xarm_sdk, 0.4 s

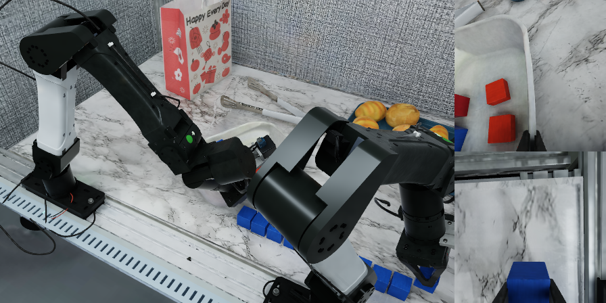R 131 -432 81, -1 -36 -93, -100 6 -1, 30. L 196 -69 62, 74 -24 -62, -50 -82 -27, 5. Camera -366 -326 658, 67 38 -64, 49 -87 0
right.set_servo_cartesian([130.9, -432.1, 81.4, -179.4, -21.2, -93.8])
right.set_gripper_position(268)
left.set_servo_cartesian([195.7, -68.9, 62.2, -156.4, -47.2, -48.9])
left.set_gripper_position(49)

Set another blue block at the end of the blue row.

right.set_servo_cartesian([132.4, -434.3, 33.7, -179.7, -20.0, -90.3])
right.set_gripper_position(131)
left.set_servo_cartesian([195.8, -68.7, 62.3, -156.4, -47.2, -48.9])
left.set_gripper_position(23)
